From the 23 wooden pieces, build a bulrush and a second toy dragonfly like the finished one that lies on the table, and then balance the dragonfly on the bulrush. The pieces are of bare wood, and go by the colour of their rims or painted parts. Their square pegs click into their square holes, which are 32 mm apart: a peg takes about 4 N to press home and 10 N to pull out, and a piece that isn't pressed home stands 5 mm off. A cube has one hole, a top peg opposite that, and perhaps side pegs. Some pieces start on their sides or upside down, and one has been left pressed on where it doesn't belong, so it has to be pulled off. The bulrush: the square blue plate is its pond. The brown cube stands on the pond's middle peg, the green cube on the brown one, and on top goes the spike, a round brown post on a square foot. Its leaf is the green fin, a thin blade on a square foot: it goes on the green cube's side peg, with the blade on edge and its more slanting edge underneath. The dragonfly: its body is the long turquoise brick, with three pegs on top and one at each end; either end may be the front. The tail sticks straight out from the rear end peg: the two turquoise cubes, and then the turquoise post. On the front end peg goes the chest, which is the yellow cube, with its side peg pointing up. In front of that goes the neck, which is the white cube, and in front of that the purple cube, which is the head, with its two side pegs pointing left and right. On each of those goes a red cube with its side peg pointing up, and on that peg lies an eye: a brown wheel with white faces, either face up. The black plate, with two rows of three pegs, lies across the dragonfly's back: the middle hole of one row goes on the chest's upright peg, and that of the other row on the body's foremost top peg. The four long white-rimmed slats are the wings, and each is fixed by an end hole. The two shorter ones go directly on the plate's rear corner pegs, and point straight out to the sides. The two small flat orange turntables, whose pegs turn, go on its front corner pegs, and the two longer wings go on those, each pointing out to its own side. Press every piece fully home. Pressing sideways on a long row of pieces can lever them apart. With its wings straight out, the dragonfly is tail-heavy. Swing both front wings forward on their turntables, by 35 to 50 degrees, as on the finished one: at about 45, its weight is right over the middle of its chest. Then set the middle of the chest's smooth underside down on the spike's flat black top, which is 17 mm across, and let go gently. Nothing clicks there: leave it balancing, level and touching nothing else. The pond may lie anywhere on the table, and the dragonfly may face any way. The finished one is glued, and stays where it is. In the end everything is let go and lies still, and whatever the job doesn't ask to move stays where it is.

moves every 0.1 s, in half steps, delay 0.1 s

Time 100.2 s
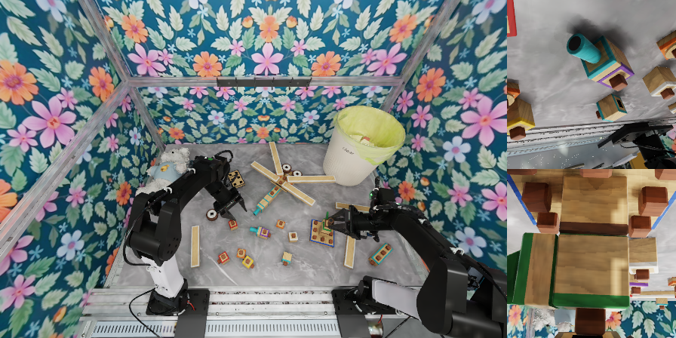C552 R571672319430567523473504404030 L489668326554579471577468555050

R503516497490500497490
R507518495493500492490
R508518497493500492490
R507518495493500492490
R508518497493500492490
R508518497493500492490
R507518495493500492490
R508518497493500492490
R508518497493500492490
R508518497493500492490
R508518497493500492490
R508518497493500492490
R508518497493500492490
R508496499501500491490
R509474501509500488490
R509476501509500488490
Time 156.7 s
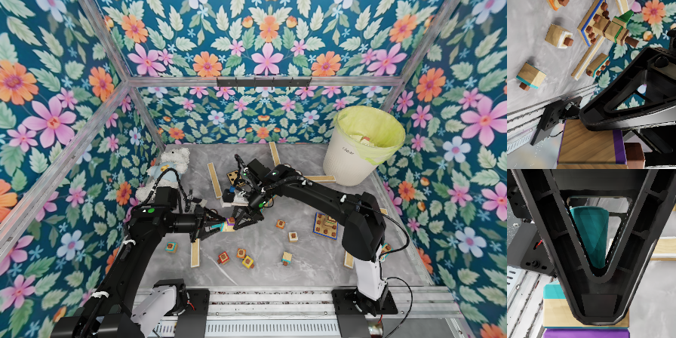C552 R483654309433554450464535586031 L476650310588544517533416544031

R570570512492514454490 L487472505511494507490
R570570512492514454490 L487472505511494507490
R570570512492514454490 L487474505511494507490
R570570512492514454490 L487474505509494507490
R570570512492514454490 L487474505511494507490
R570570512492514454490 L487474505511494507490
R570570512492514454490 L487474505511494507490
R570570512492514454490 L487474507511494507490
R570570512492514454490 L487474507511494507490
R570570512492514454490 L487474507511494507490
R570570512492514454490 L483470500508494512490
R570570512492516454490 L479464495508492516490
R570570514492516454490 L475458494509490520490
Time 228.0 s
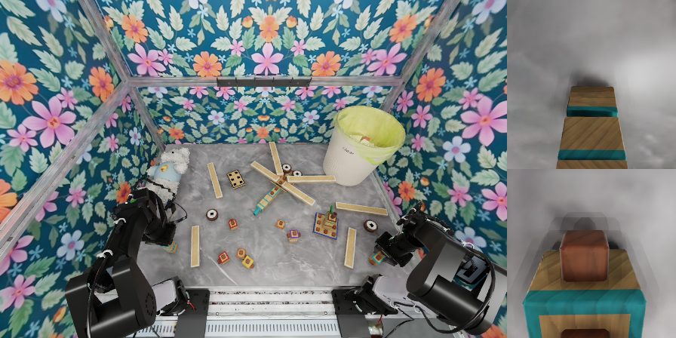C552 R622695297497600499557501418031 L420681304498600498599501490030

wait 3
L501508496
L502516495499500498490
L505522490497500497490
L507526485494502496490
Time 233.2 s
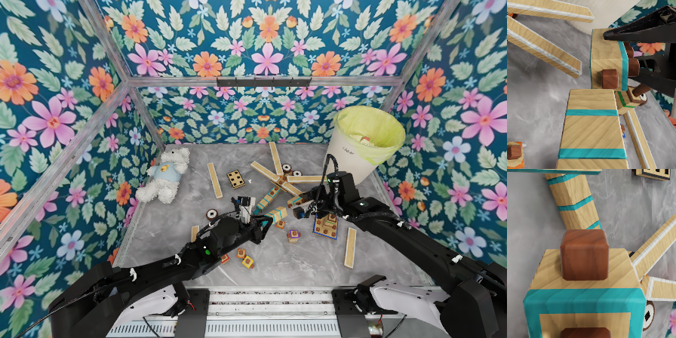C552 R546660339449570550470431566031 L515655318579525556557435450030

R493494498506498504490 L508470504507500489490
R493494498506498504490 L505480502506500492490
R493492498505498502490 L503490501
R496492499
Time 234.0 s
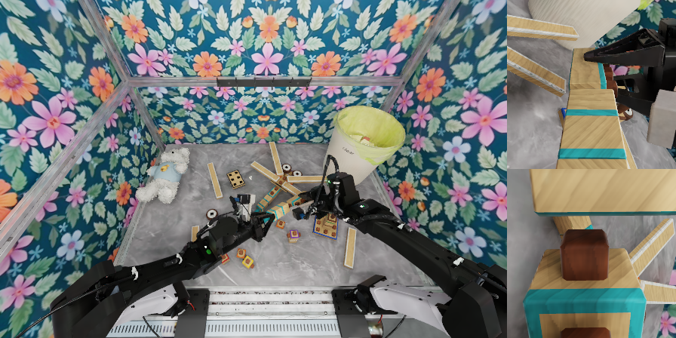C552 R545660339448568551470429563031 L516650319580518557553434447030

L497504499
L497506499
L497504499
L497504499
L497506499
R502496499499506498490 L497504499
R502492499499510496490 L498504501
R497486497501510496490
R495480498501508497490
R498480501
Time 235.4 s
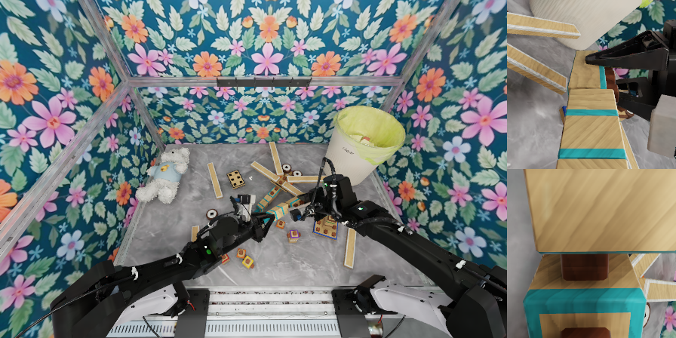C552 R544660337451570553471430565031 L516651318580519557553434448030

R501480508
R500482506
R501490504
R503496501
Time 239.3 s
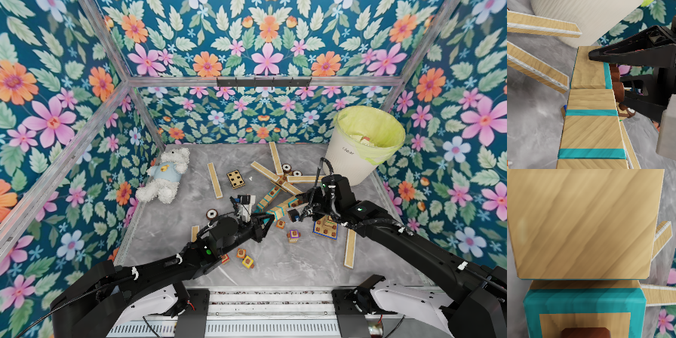C552 R542658337451569554470429564031 L516651318580519557554434448030

R491500493
R491500493
R491500493 L502496499
R492500494 L502496499
R492500494
R492500494
R494500494
R494500494
R494500494
R494500494
R494500494
R494500496
R492498496
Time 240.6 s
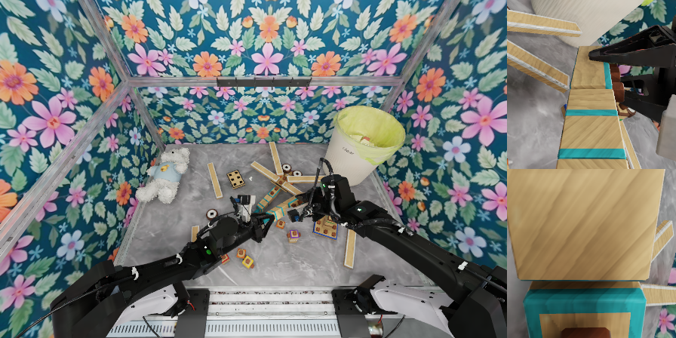C552 R542658336451569553470429564031 L516652318580520557554434448030

R492498496 L512478511510510486490
R492500496 L524460521520518472490
R492500496 L532510537514516478490
R491502493499494503490 L534556549504510488490
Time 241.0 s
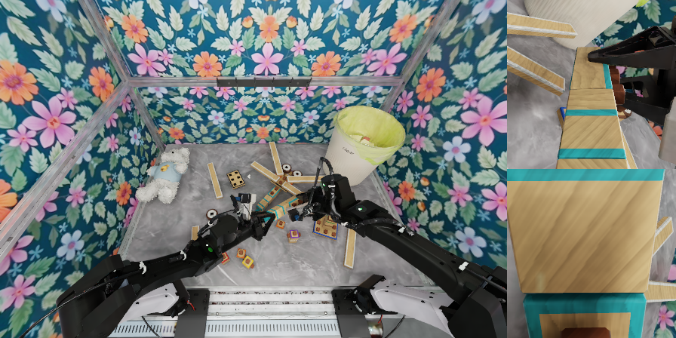C552 R543658337454569555470429564031 L517652321582516555550433445030

R478500485496488508490 L525546529499506498490
R462492477496482514490 L513530512493500511490
R450486473496478520490 L508506504494506513490
R450486473496478520490 L508494506493514511490
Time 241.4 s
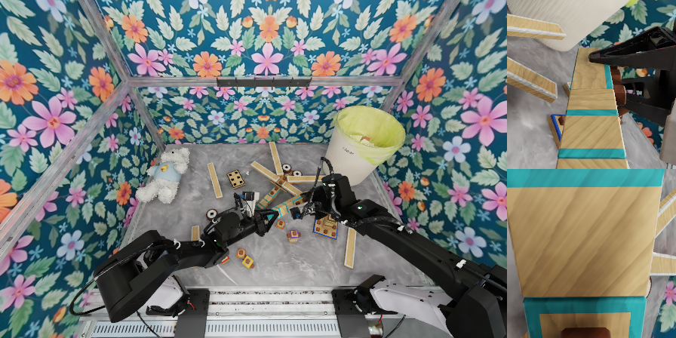C552 R547660339461572558469431565031 L520656324585512551543430443030

R451486475496478520490 L507484519503514501490
R451486475498476518490 L505474526512510492490
R453486474499476515490 L505498520511504490490
R452488472498474513490 L505518515508496493490
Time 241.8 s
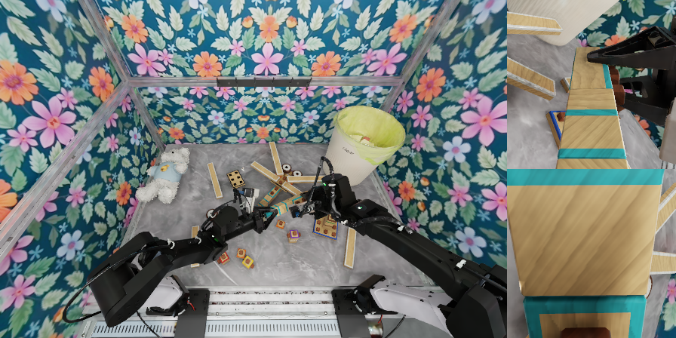C552 R547660340461571558473431567031 L520655326588512546541430441030

R449488469499472515490 L498538511496488508490
R446488468498470518490 L488556513485478522490
R444488467496470518490 L475514477490476525490
R444488467496470518490 L465472442493474523490
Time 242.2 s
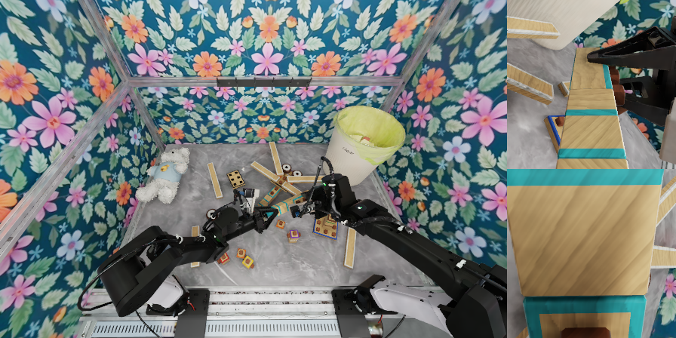C552 R548660340463571559472431566031 L520656326587511547541430441030

R449488469496472518490 L462474446496478518490
R470490481500482511490 L469482466501488510490
R494500496 L488500489502496506490
R504506501 L495508498
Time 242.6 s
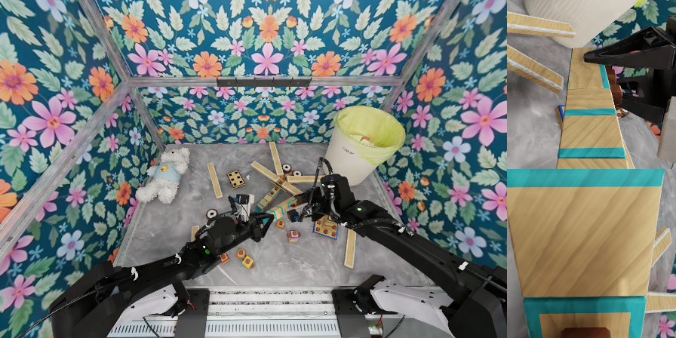C552 R540657336449569552470429564031 L515651318581518556551432447030

R507506502 L497510499
R507506502 L497510499
R507506502 L497508499
R507506502 L497508499
R507506502 L497508499
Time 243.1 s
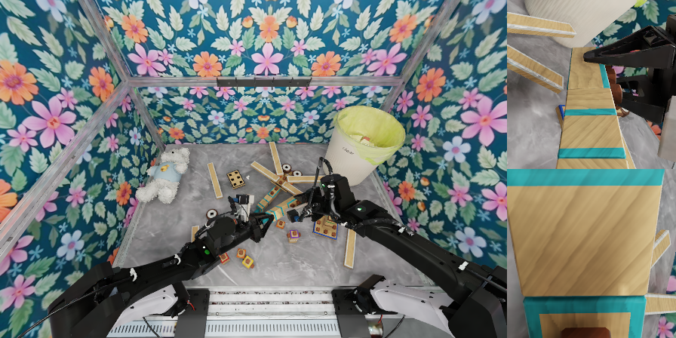C552 R540657336449568552470429564031 L515651318581518556551433447030

R507506502 L497508499
R505504502 L497508499
R505504502 L498506501
R507504502 L498504501
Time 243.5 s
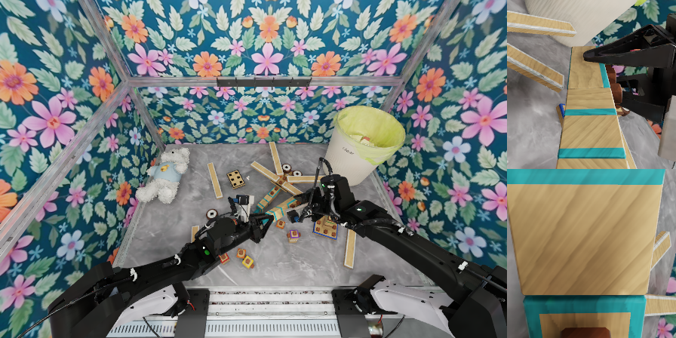C552 R540658336448568551469429563031 L515651318581518556551433447030

R507504502 L498504501
R505504502 L498506501
R507502502 L498504501
R507504502 L500504500
R505504502 L500504500
R505502502 L500504500
R505502502 L498504501
R505502502 L498504501
R505502502 L498504501498500501522
R505502502 L499504498498500501522
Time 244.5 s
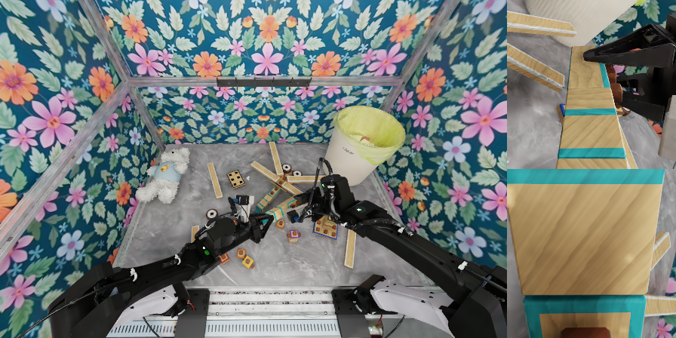C552 R540658336448568552469429563031 L515651318581518556552433446031

R505502502 L499504498498500501519
R505496509503506501490
R502494512504508501490
R502492512505506502490
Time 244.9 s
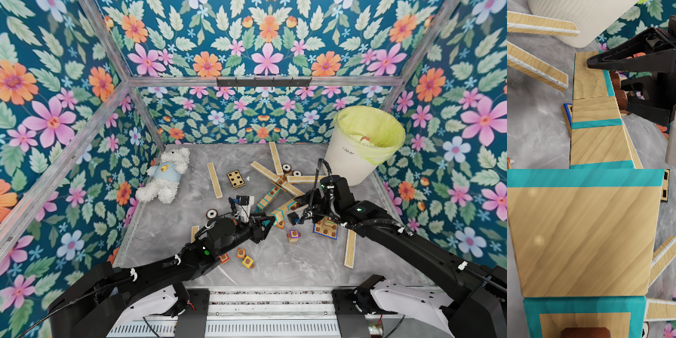C552 R540659334448570549467431564031 L515652318581519556553435446051

R502492512505506502490 L501502497
R502492512505506502490 L501506497496500499500
R499492509503506503490 L485516486493500505500
R500494506 L467524478491500510500
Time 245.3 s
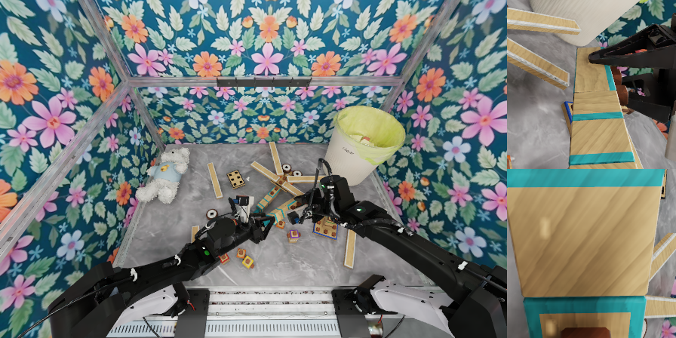C552 R540659335449570550467430564031 L515652318581519556553434447051

R501496504 L436532467488496521500
L417540461488492532500
R501500502 L391550474485484548500
R503500501500502500490 L373568489484478563500
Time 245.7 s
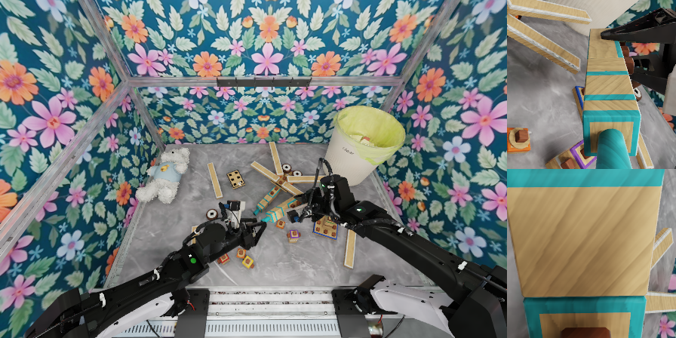C552 R541658336449569552470429564031 L507652313579524557556435449051

R489514493491506499490 L360574506478470576500
R476528485485508499490 L358560512475468581500
R450554467464512494490 L364542511469472581500
R430570452449512488490 L365542507461474582500
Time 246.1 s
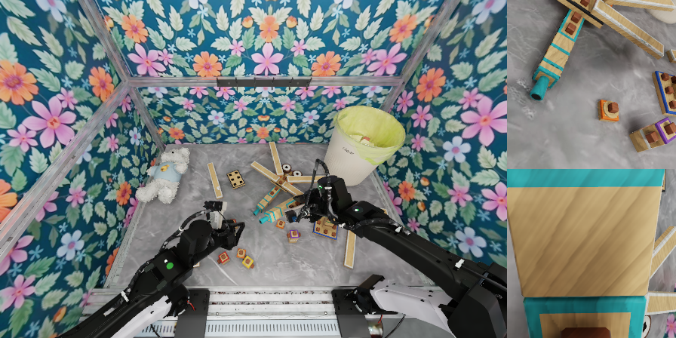C552 R539661335451571550471432567031 L485657315557549566581453466051

R419578444435518476490 L366544504449480579500
R416574440427524466490 L365546503444484575500
R414568441429526455490 L362540510437486562500
R419568439432526445490 L360534517436488552500
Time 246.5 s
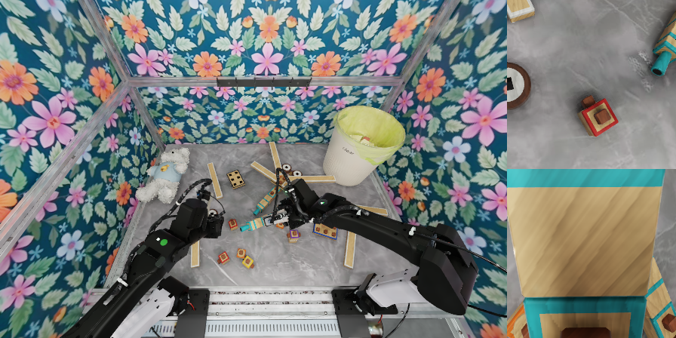C552 R522673328462588528468459586031 L464661320523578558597480489051

R420566441444524443490 L371526520442492535500
R423564444455520444490 L389524516450496522500
R435556448468514452490 L417516506465500510500
R446548453477510457490 L440512504476502504500
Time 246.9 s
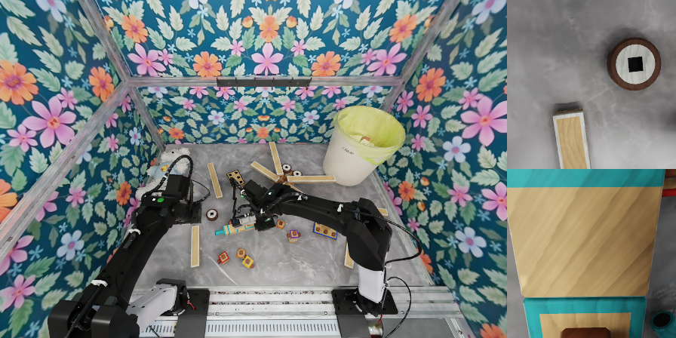C552 R501684323483598508470487595031 L442667325500594534600498506051

R469536460484506465490 L466506501484506502500
R480526467488504472490 L479502501489504500500
R498518471490502478490 L494498500493506498500
R504512475492500482490 L500496500495504498500
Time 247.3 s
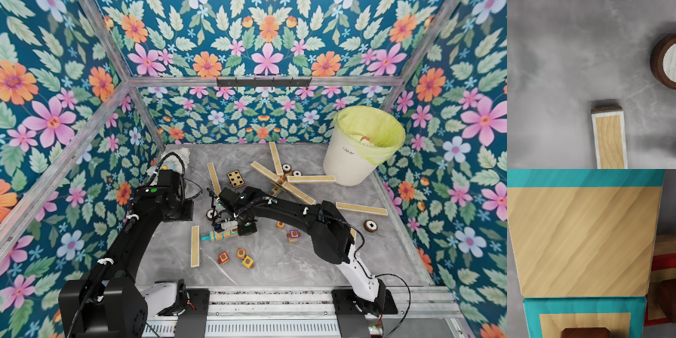C552 R490690320493600504473495596031 L435669326497596526600501507051

R510520480493498486490 L502494499495504498500
R513530483494498489490 L503494501497502497500
R517534481493496487490 L504494501
R521538480493496487490 L504496499
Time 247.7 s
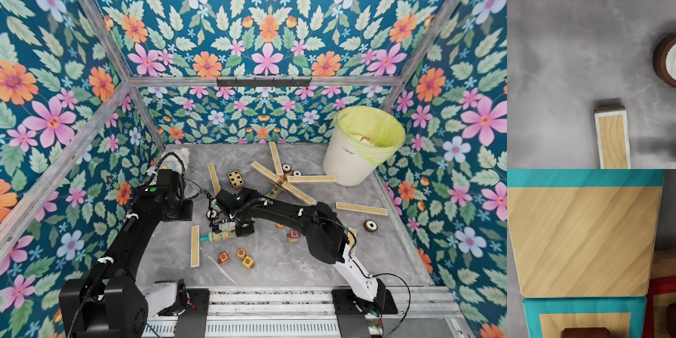C552 R489692320495600503474496597031 L435669326497597526600501506051

R519534481493496487490 L502496499
R521532480493496487490
R519524481493496487490
R519522481493496487490
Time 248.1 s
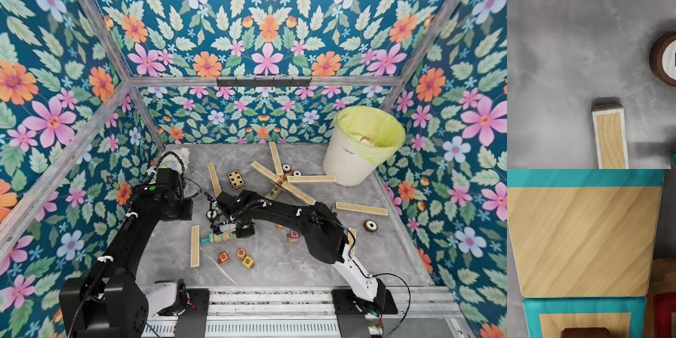C552 R490695319496600503474496597031 L435668326498597525600500505051

R519520481493496487490
R519518481493496487490
R519518481493494486490
R521520480493494486490
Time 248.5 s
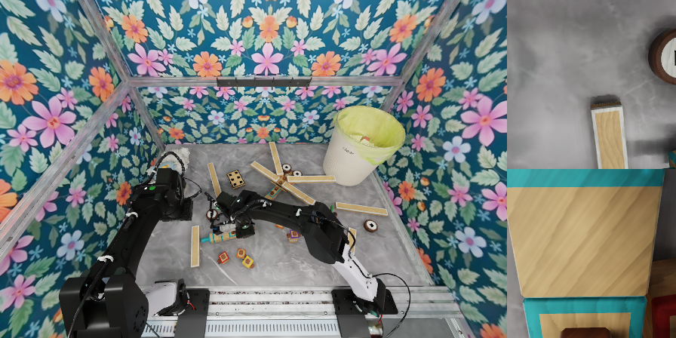C552 R489695320495600503475496597031 L435668326499597525600500505051

R517518481493496487490
R515516482492496490490
R516516484492496490490
R516516484492496490490
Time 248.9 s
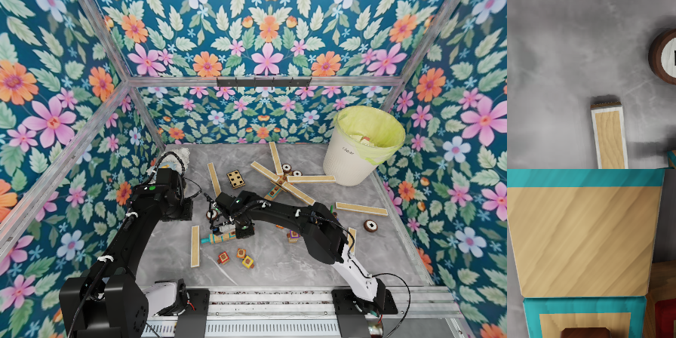C552 R489695319496600504474496596031 L435668326499597525600500505051

R516516484493498492490
R516514484493498492490
R516514484493498492490
R516514486493500492490
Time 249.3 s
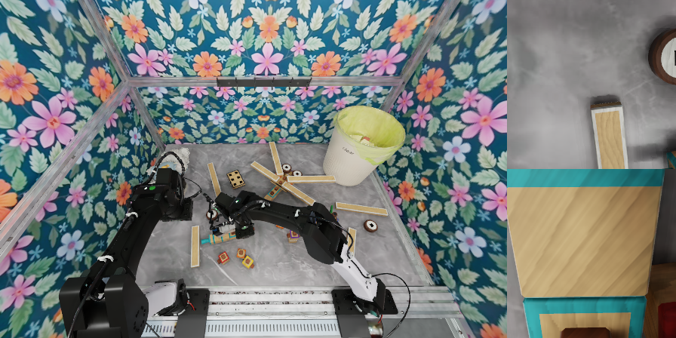C552 R489695319497600503473496596031 L435668326499597525600500505051

R516514486494500494490
R514514487494500494490
R514514487494500494490
R514514487494500494490
R514514487494500494490
R514514487494500494490
R514514487494500494490
R514514487494500494514 L501500502500500500518
R514514487494500494506 L501500502500500500518
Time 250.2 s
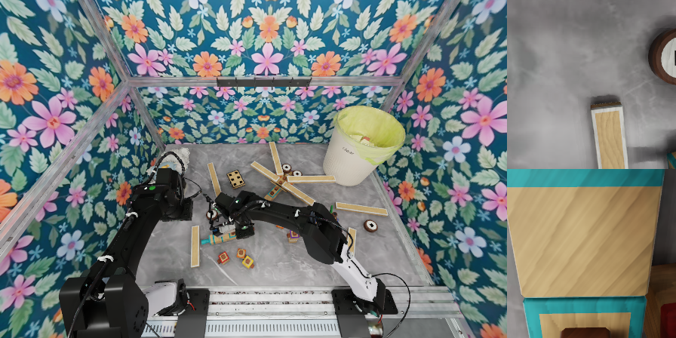C552 R489695319497600503472496596031 L435668326499597525600500505055

R514514487494500494505 L500500500500500500509
R497492503
R492486507502502506500
R492486507502502506500
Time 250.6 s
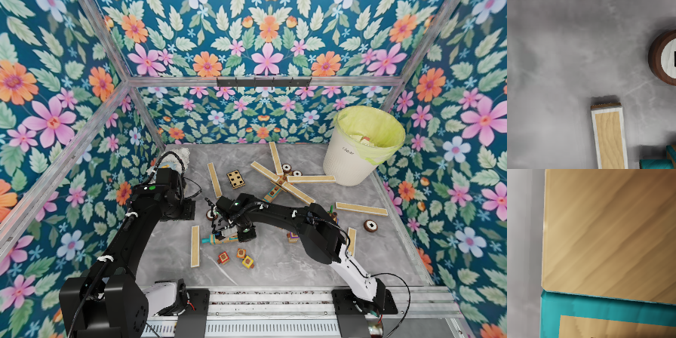C552 R492698316503600499472502596037 L435668326499597525600500505068

R492486507502502506500
R492488507
R494488506
R494484506
R496480506
R497474503501502504500
R499466503501502502500
R501454504 L499502498498498501500
R500440506504502501500 L499502496497496499500
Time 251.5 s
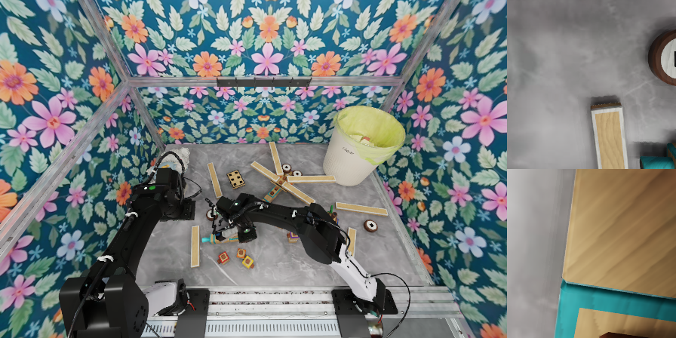C552 R494698315504600496472505596037 L435668326499597525600500505068

R493416515510502509500 L512504479495486498500
R485394522514502516500 L525506464492478496500
R531380521514508516500 L553510433485462495500
R576364518514514516500 L571512407479452495500
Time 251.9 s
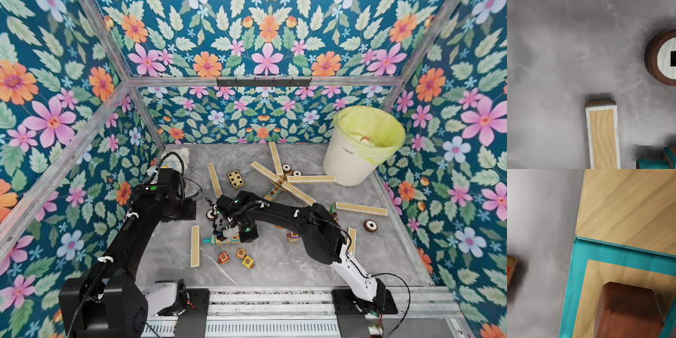C552 R496693314507600494472508596037 L437668325499597524599498511068

R621366513513518512500 L587514391474438492500
R641382516513522512500 L589516384470426493500
R644404518512522509500 L595518384470428493500
R644420511511520507500 L596520388470434493500
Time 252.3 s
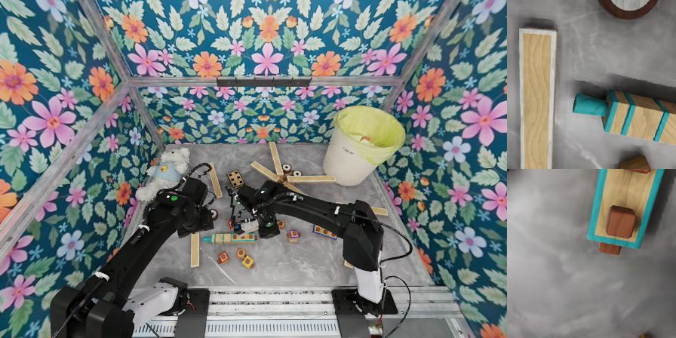C552 R513678312505600494479507598037 L452669313501599516596495526068

R624432514513516508500 L581522400476450498500
R609442515514512510500 L568526410478464499500
R570468518516506509500 L538540432482474502500
R543494519516502509500 L515548452485480505500
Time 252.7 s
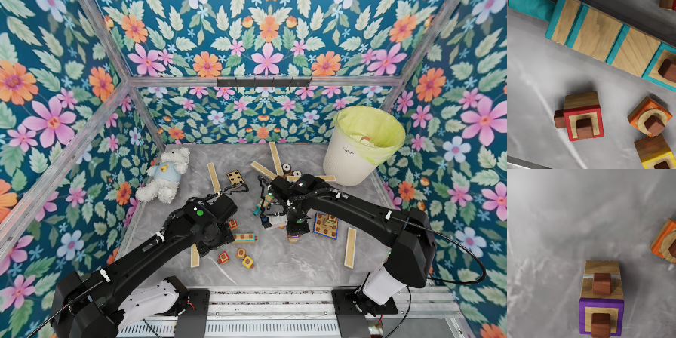C552 R538669312504600494493507600037 L471671298504600506590494544068

R517508519513498506500 L496544470489484506500
R503508520513496508500 L491534480492488507500
R491494529516498509500 L492522484495494504500
R489488529516498509500 L493516486495496504500
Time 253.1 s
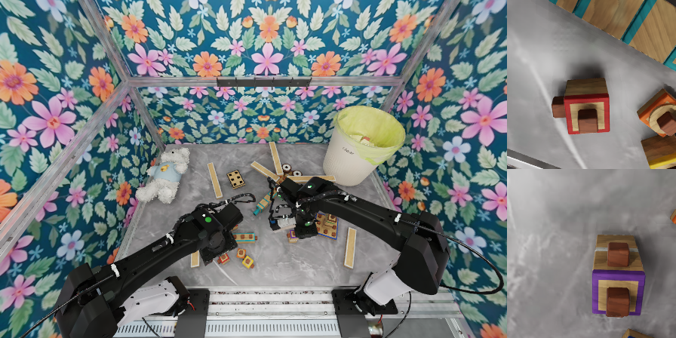C552 R543672310505600492494509599037 L472677295502600502586497550068

R489484529518498510500 L491512486495498504500
R491484529516498509500 L490508484493500505500
R491484529516498509500 L490508484494500506500
R490482527516500509500 L488508483494500506500
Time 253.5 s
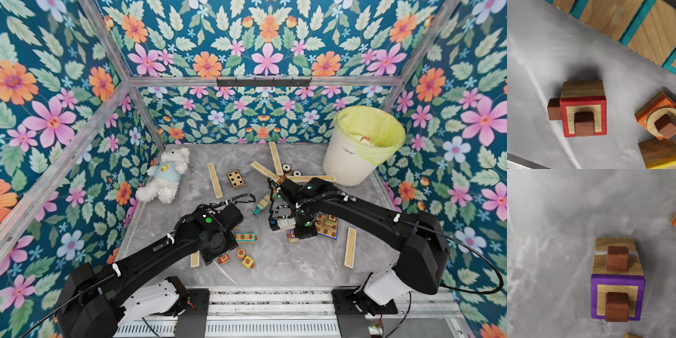C552 R543672310505600492493508599037 L473677295503600503586496551068

R491482524515500507500 L488508485494500506500
R494484519513500506500 L489506487496500506500
R498490513510500503500 L493502492
R500494511 L496502495
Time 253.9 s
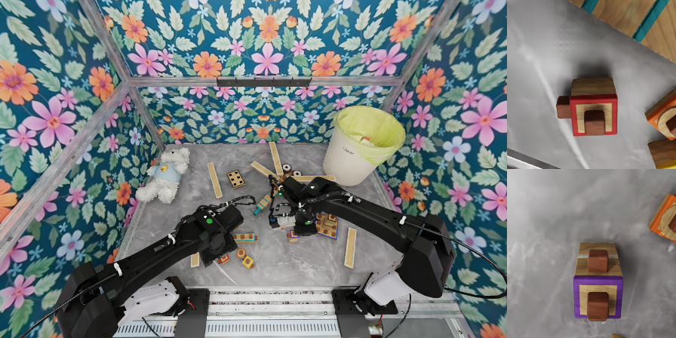C552 R542671312501600497493503600037 L472678294501600501586498551068

R502498506 L496500499
hold
hold
hold
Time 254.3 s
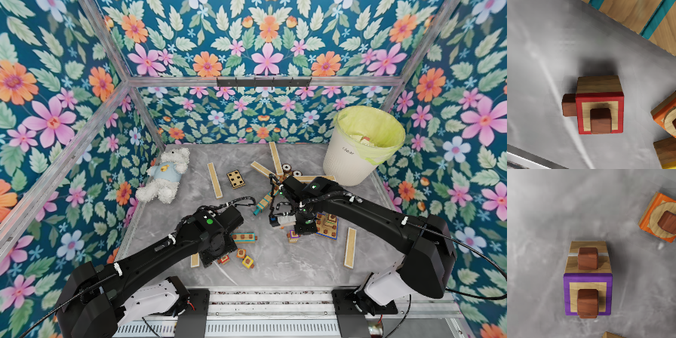C552 R542670313501600499493501600037 L472678293500600500586500551068

hold
R496520506503500497521 L508530512506494498500
R492542513508502493521 L517558519511488496500
R500566511506502494512 L514578516509488497500
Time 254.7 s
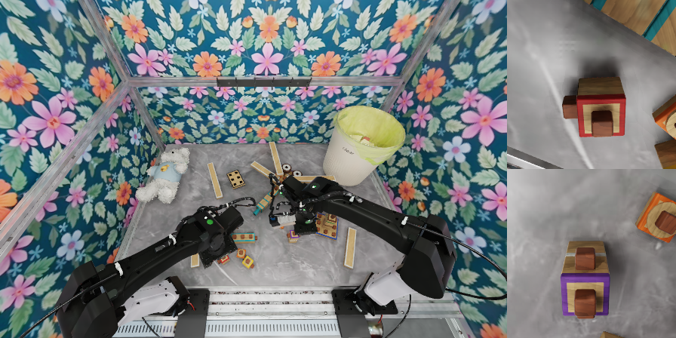C552 R542670314500600501493499600051 L471681293500600500585500552068

R508586504499504492500 L513576514508492497500
R509584495495504491500 L515556518509494495500
R505572496495504493500 L515542518509496495500
R503556497496504495500 L514530516509498495500
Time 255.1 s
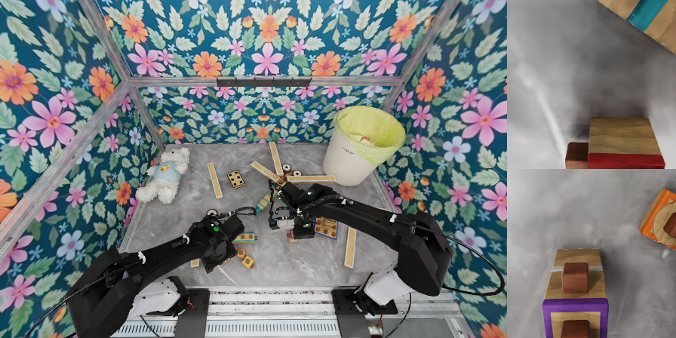C552 R543680315503600502493498600057 L470693292497600498583503555068

R502548495496504495500 L511526513507500495500
R502538493495504498500 L509518507503500497500
R502530489493504498500 L510512505
R504524488493504498500 L511506507
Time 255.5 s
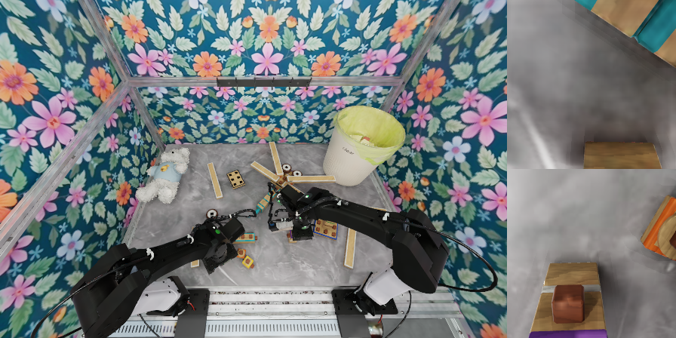C552 R543683315503600503493497600057 L470697292498600499583502556068

R504522486493502498500 L508504506
R504522486492502496500 L506502506
R504520486492502496500 L506502504
R504520486492504496500 L506502504
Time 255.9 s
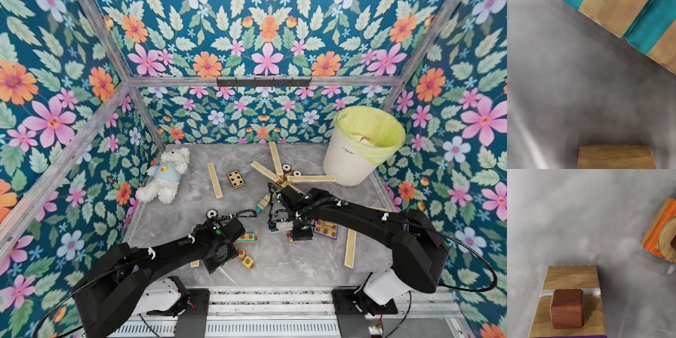C552 R543684315503600504493497600057 L471697292498600500583502556068

R504520486492504496500 L506502504
R504518488492504496500 L506500504
R503514490493502498500 L503500503
R500508494
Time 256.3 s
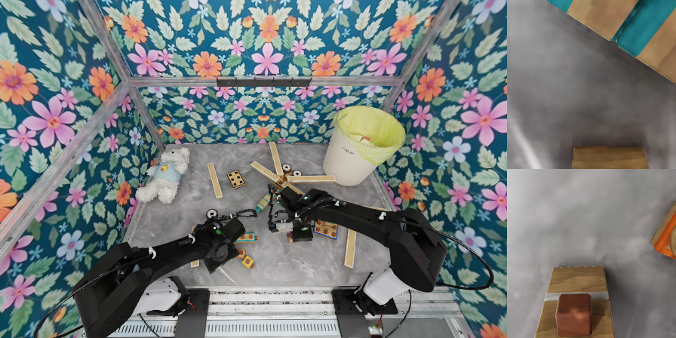C552 R543686314504600501494499600057 L471697293499600500583501556068

R501502496
hold
hold
hold
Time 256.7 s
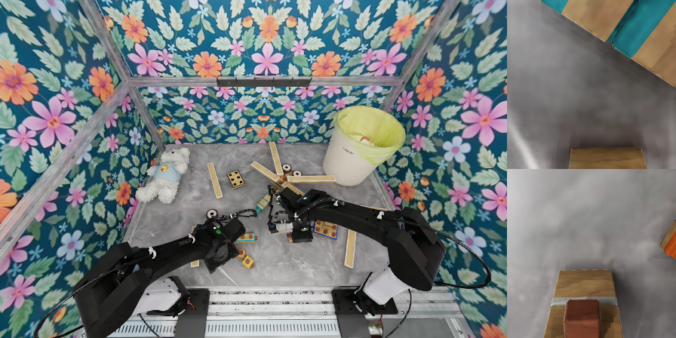C552 R543686314504600500494500600057 L472697293499600501583501556068

hold
R500500500500500500460 L500500500499500498460
R500500500500500500460 L500500500499500498460
R500500500500500500461 L502500499499500498460
R500500500500500500471 L501500497499500498460
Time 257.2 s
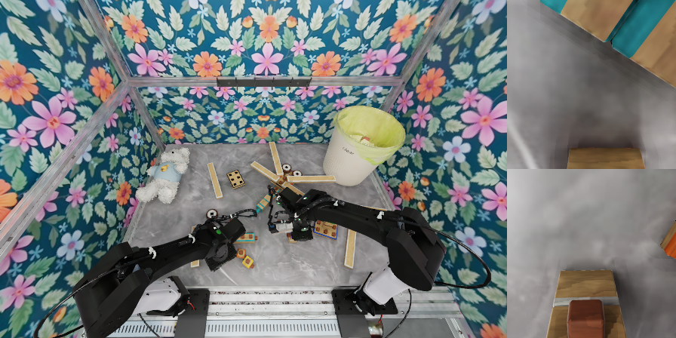C552 R543686314504600500494500600031 L472697293499600501583500556042

R500500500500500500471 L501500497499500498460
R500500500500500500471 L500500500499500498460
hold
hold
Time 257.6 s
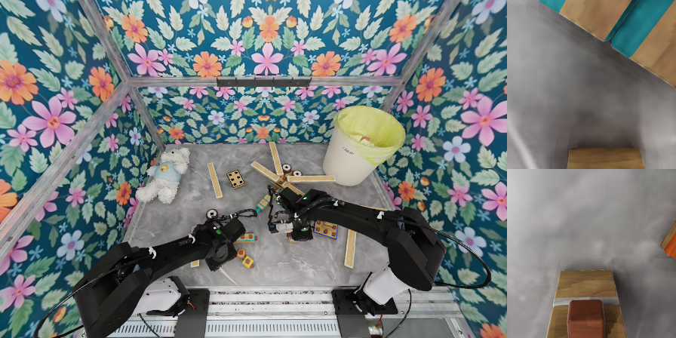C552 R543686314504600500494500600031 L472697293499600500583500556042

L495498493498500501490
L492498490495502504490
R503500497499500498490 L487476486494504506490
R506500494497500497490 L481452481492506507490
R509480490496498495490 L475416509498504501490
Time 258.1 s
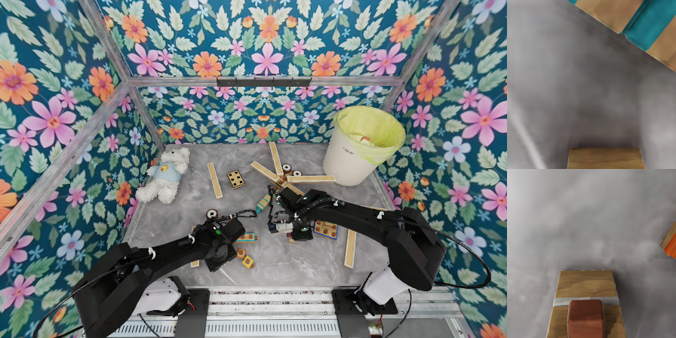C552 R543686314504600500494500600031 L471697291498600499583502555042

R512460487494498494490 L476390540504504494490
R483438476494484496490 L460376573514496491490
R448420474500470500490 L450376587516494490490
R407424458501446504490 L439378593519490493490
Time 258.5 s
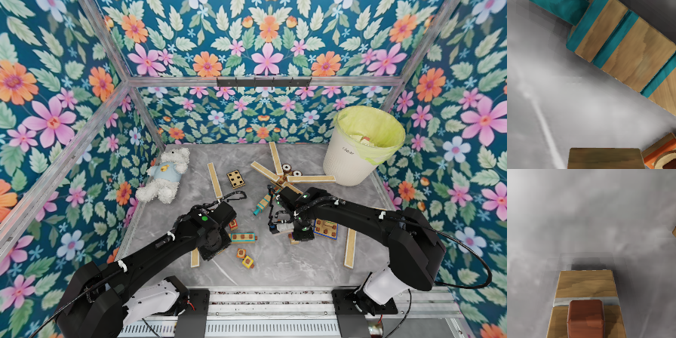C552 R543682312506600497492503600031 L467680301504600505580494559042

R389438443499428503490 L438378596521490495490
R386456436495416498490 L447388586521494499490
R388466433492410496490 L453402578517496500490
R386464436495416498490 L466428561511498502490
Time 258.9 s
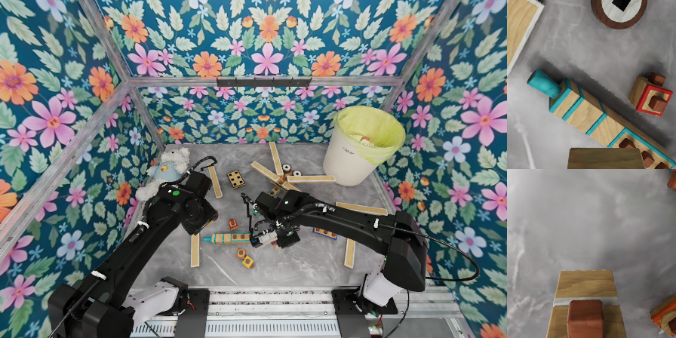C552 R523674304503600500458501591031 L458661317507598520573482566042

R383462437496422499490 L471444550507498502490
R387468444499438503490 L482462534
R396480452499450503490 L488470527504502501490
R435502466498466501490 L495482515
